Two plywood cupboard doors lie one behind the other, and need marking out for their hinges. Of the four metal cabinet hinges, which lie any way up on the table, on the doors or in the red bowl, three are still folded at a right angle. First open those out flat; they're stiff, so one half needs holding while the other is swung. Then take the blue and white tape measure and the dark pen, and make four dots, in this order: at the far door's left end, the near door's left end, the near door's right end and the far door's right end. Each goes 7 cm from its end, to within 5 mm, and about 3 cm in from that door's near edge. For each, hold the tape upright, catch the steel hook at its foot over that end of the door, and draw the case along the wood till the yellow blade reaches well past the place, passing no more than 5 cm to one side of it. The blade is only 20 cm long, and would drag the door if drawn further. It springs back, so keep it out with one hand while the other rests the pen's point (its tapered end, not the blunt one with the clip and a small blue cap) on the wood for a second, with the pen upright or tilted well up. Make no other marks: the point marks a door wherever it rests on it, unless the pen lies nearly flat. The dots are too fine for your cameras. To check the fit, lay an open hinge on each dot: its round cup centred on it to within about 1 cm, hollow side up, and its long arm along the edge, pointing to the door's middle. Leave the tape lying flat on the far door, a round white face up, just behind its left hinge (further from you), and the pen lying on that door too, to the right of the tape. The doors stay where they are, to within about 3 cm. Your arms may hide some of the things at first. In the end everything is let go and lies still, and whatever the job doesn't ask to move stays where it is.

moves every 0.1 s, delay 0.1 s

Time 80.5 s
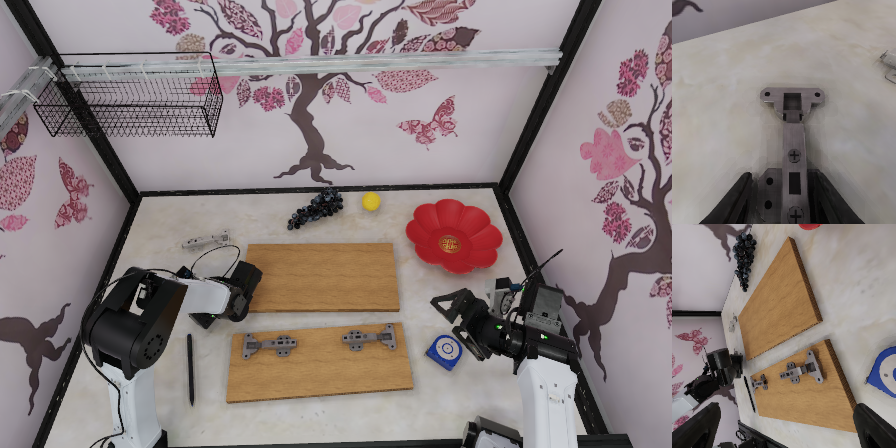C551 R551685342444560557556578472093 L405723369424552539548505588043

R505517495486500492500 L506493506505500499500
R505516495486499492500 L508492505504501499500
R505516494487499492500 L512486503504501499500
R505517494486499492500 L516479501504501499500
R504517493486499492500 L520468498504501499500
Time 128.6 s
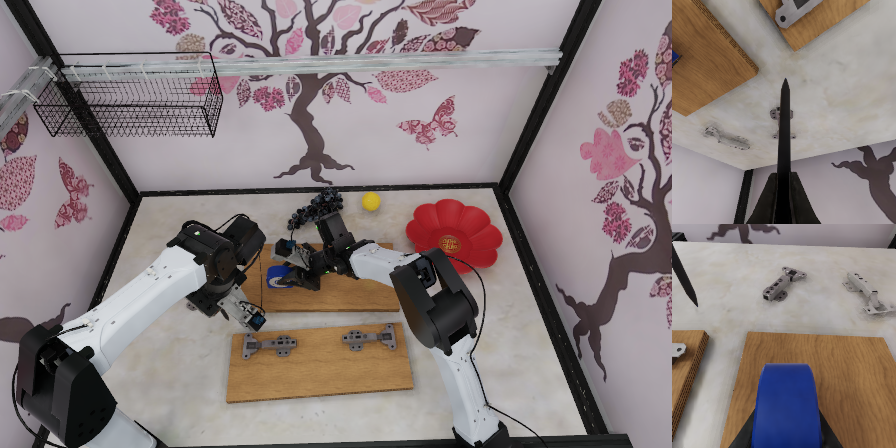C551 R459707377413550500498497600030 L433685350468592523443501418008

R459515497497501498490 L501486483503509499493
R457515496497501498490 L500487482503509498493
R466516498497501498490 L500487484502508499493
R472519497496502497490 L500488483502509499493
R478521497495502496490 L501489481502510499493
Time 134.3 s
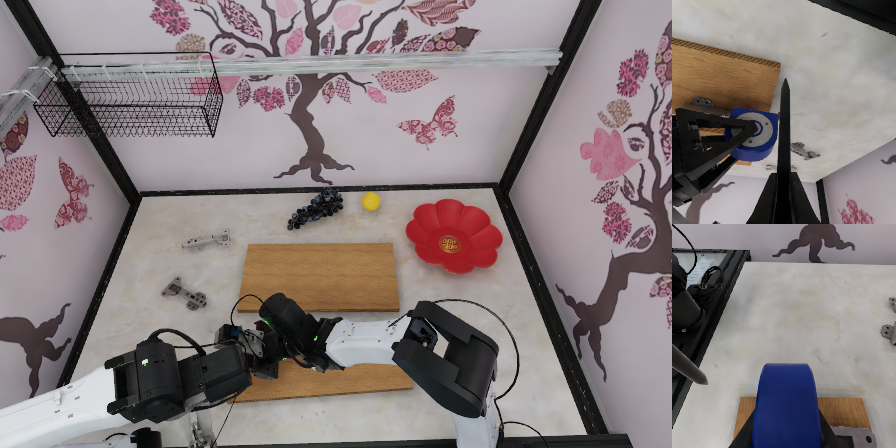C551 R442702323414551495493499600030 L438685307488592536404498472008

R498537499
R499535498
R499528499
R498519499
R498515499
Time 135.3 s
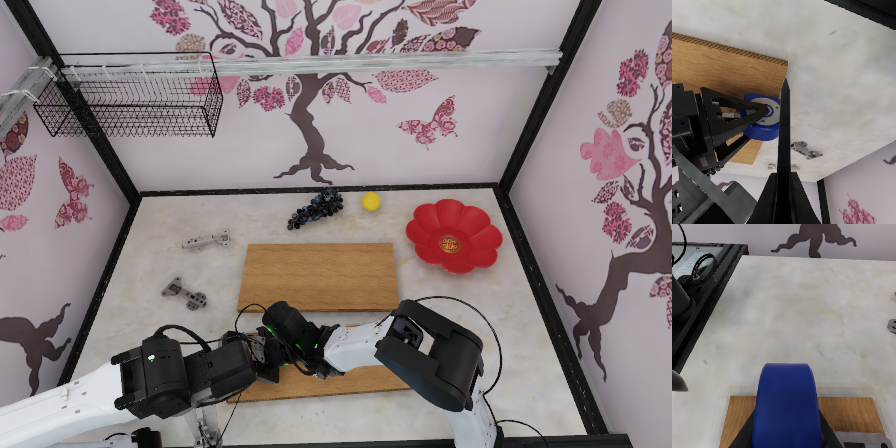C551 R441709323413550495493498600030 L440684309487592536404499471008

R520513500 L521501518500489498493
R530509502 L523500519501488497493
R535500505 L522500519501487498493
R545499505 L520503517500488498493
R547499505 L517505516500488498493
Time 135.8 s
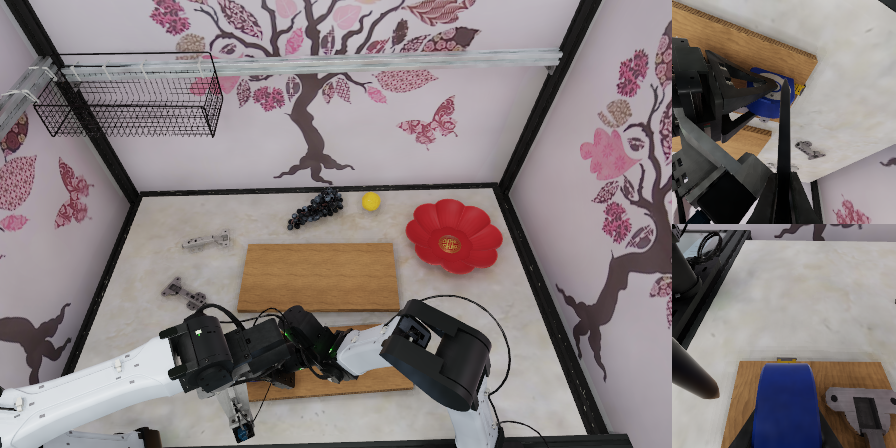C551 R451713322414551494493500600030 L449685316483592534408498460008

R536499503 L510505511500491498493
R532499503 L507507507500493499493
R528499502 L505509504500494499493
R529499502 L504511504500495499493
R521499501 L502509503500495499493
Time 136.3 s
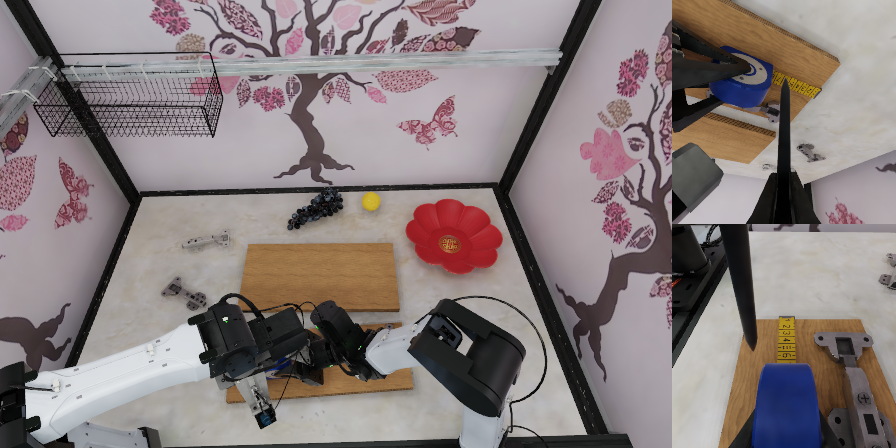C551 R465713324414551494493500600030 L454687320481592533412499453008

R518499501 L500511502500496499493
R517500501 L497513500499497500493
R518501500 L496515500499497501493
R517501500 L495515499499497502493
R515502500 L495514499499497502493
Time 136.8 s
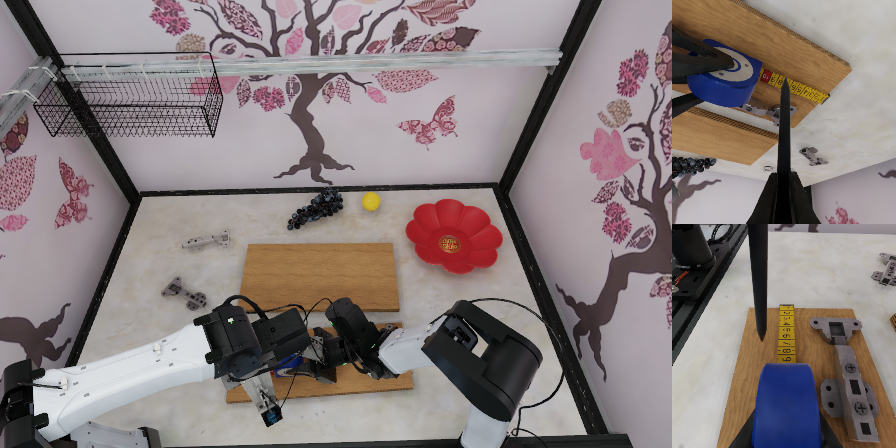C551 R471712325414550494493499600030 L456689321483592534412501452008

R514502500 L495513499499497502493
R514502500498498498490 L495513499498498502493
R514502499498499498490 L495513499499498502493
R512502499 L494513498498498502493
R510502498 L494511498498498502493
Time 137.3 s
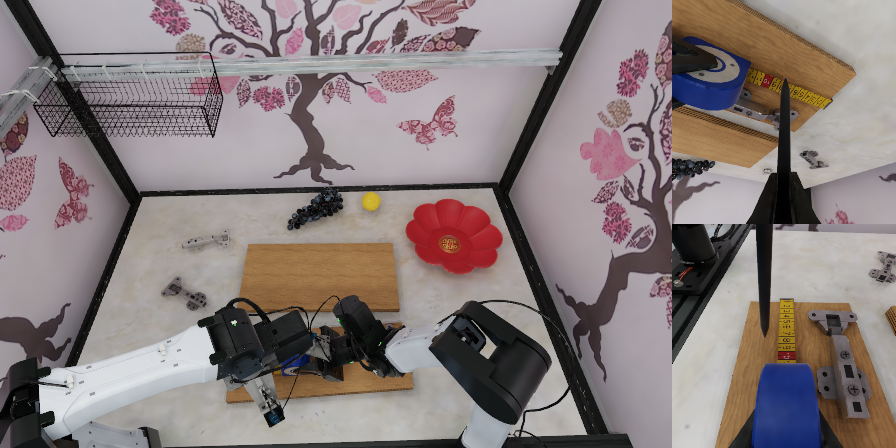C551 R474712325414550494492499600030 L456691321483592534413502452008

R508503499 L494509498498498502493
R507503498 L494508498498498502493
R506503498 L493508498498498502493
R506503498 L493508498498498502493
R506503498 L494507498498498502493
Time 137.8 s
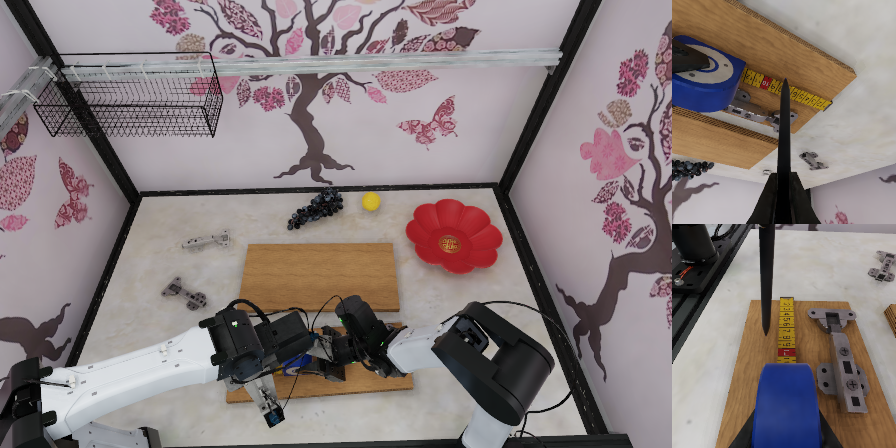C551 R475712325414551494492498600030 L455692321482592534413501451008

R505502498 L497504498
R504502498 L499502499
R502501498
R501501498
R500500498
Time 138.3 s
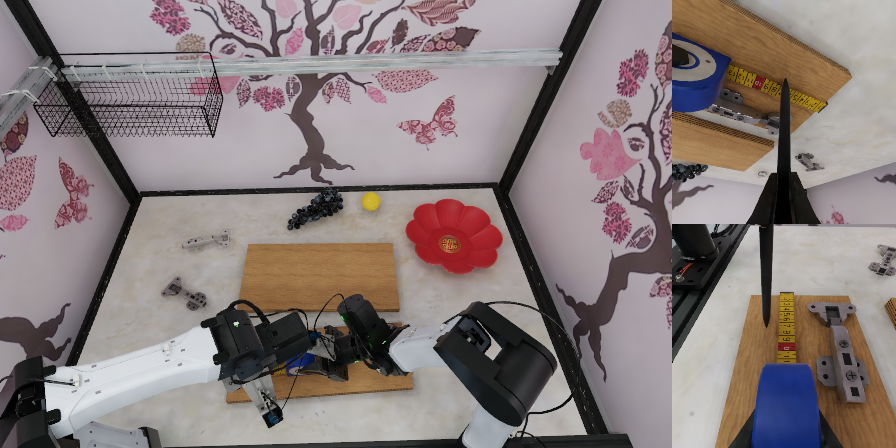C551 R476713325415552494492500600030 L454694321480592533413499450008

R499500498
R499500498
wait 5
L499502499
L498505498
L499504498
hold
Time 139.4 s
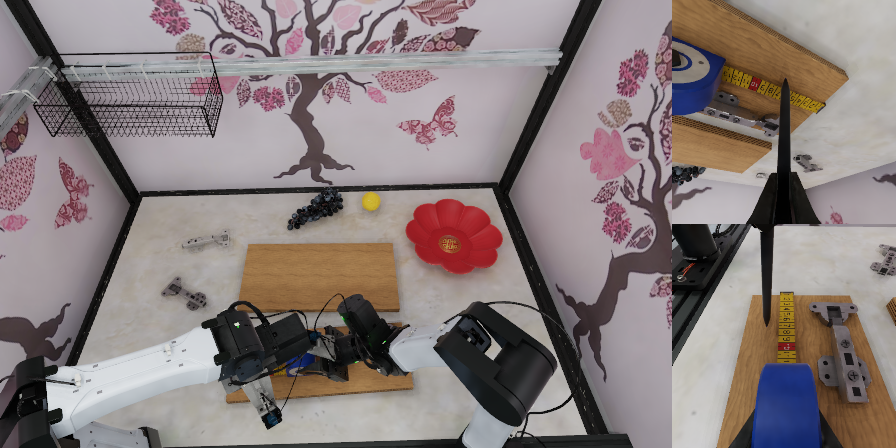C551 R476713325415551493492500600030 L453695320479592532414498450008

L503499501
L503499501
L503499501
L502500500
hold
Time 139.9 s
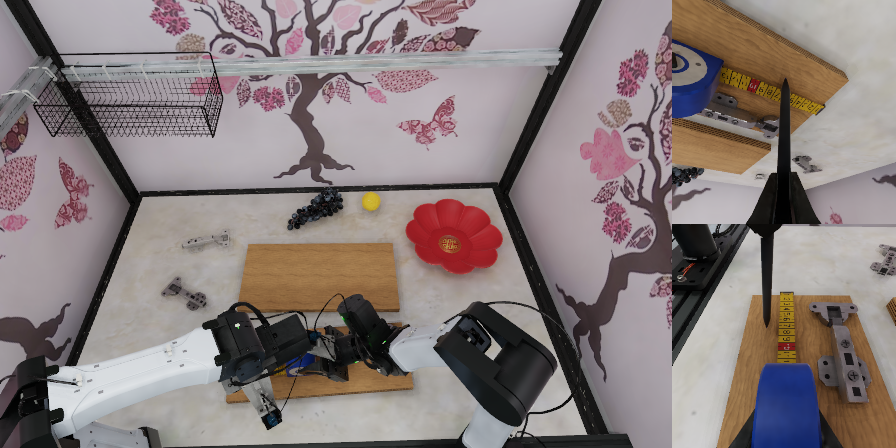C551 R476713325415551493492500600030 L453695320479592532414498450008

hold
L501500500
L501500500
L500501500
L500501499
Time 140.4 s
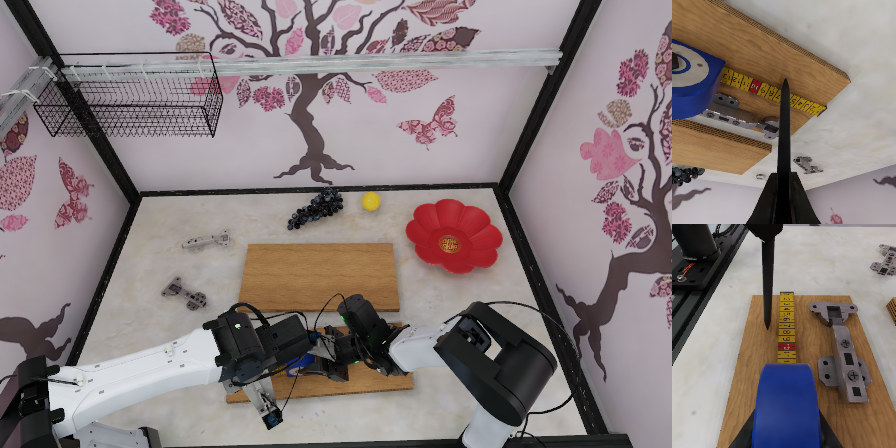C551 R476713325415551493492500600030 L454696320480592532414499450008

L500501500
L500501500
L500502500
L500503500
L500503500
L500503500
L500503500
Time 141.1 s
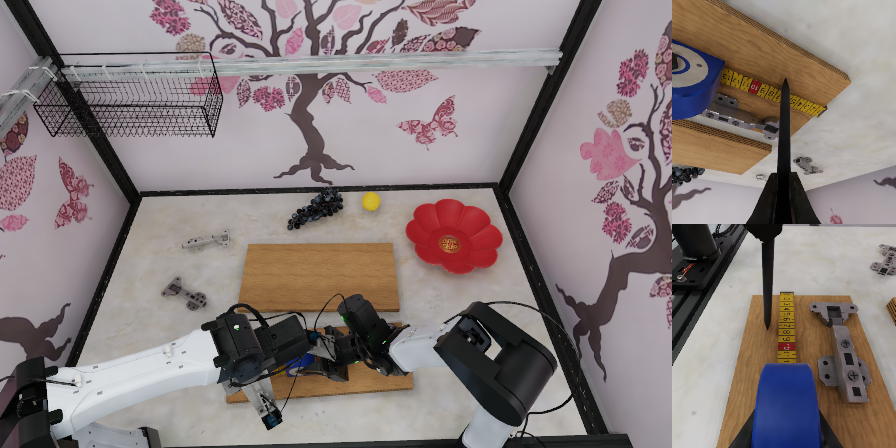C551 R476713325415551493492500600030 L454696320480592533414499449008

L500503500
L500502500
L501502500
L501502500
L500502500
L500502501
L500502500
L501502500
L501502500
L500502500
L500502500
L500502500
L500502500
L500502500
L500502500
hold
L500496500
L500490500
L497480497500502500493
L493471494500504500493
L482467487500508500493
L472467479500512500493
L473475480500512502493
R499500500 L469487477499513503493
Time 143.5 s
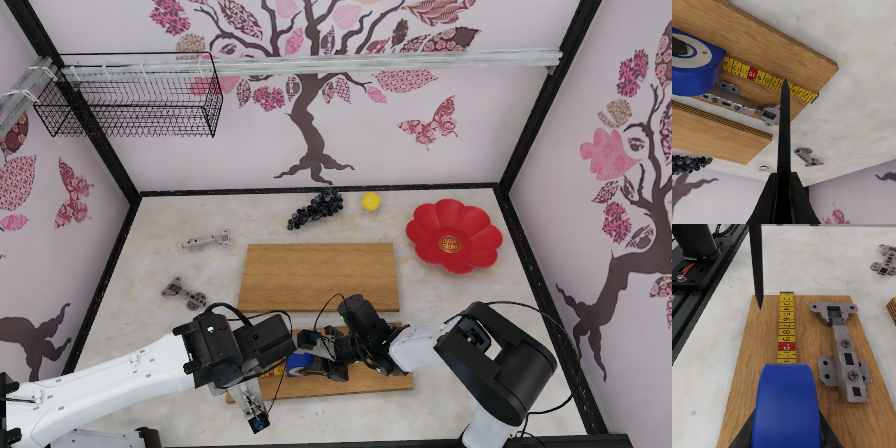C551 R476713325415551493492500600030 L450688317486592536411504454008

R497500500 L467496477498512504493
R488499500 L473498480498510503493
R480498500 L481495486499507502493
R466497499 L491496493499505502493
R458496500 L494498495498503503493
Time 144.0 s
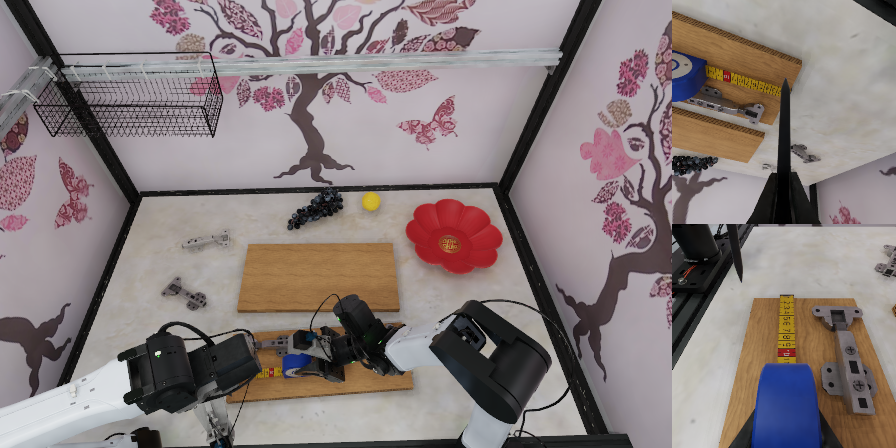C551 R473713324415551491490501600030 L441686311490592537407505463008

R465497502 L496498496499503502493
R464497504502503500490 L496497497499502502493
R462497504502504500490 L496497497499502502493
R460497505502504500490 L496496497499502502493
R463496505502505500490 L497496498
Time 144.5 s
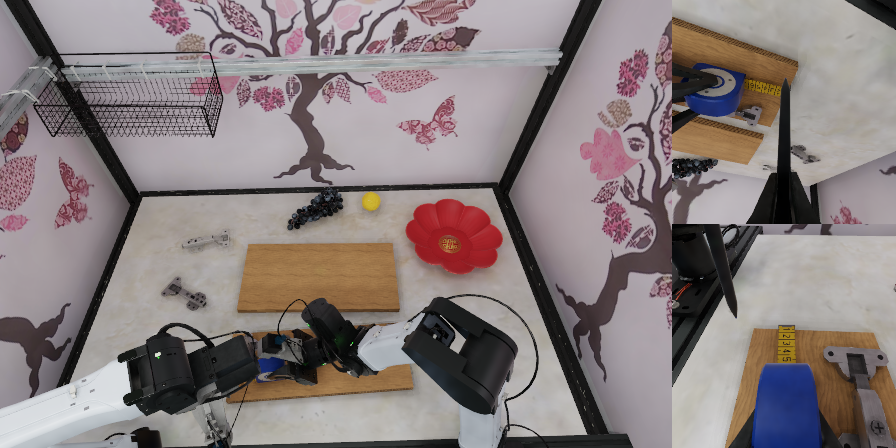C551 R458712322415551488488502599030 L441687310489592537407503464008

R469497506502505500490 L498496498
R473498506502505499490 L500496500
R476498507502505499490 L501496500
R482498507502505499490 L502497501
R485498507502505500490 L501498500
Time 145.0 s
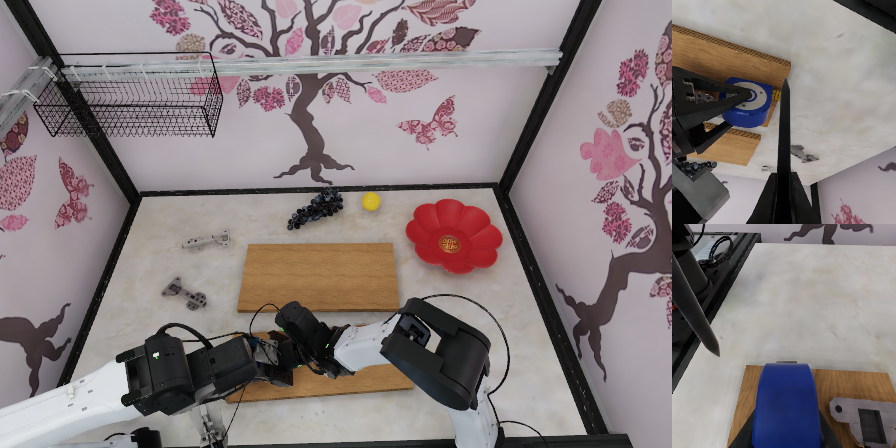C551 R447712321415551489487501599030 L440686310488593536406501466008

R488500507502505499490
R487500505502504499490
R486500504502504499490 L500500499500500498493
R487500504502504499490 L499500499
R490500504501504499490 L500502498501497495493
